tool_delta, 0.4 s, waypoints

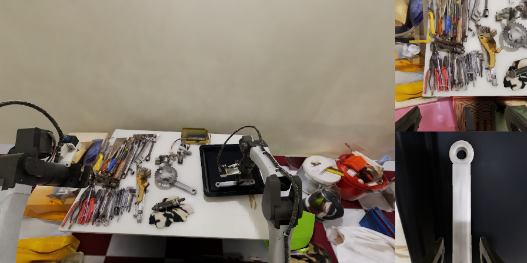R 221 804 473, -14 99 -1, -7 0 100, 40. L -364 546 322, 1 88 47, 100 0 -4, 93. Camera 858, 3 71 70, 100 -4 0

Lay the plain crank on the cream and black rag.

R501500531501500500499 L500500500
